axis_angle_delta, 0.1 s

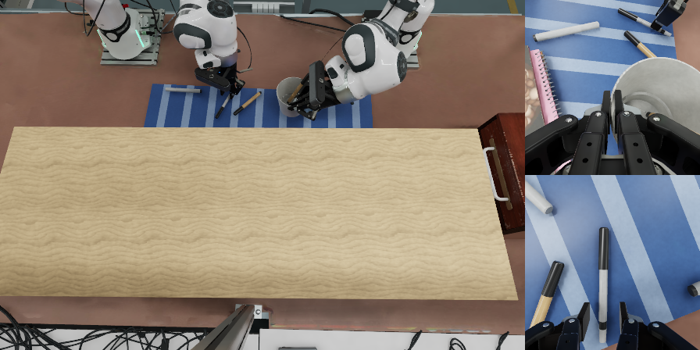R 220 -115 34, 11 -6 -99, -43 -90 0, 36. L 343 113 147, -10 -71 -69, -99 0 14, 7. Camera 880 27 1034, -32 -1 -95, -1 100 -1

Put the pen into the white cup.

right position: -0.3 0.4 -1.5; rotation: 0.59 0.50 -0.63 1.2; gripper: 3.6
left rotation: 0.07 0.74 0.67 0.1; gripper: 0.0
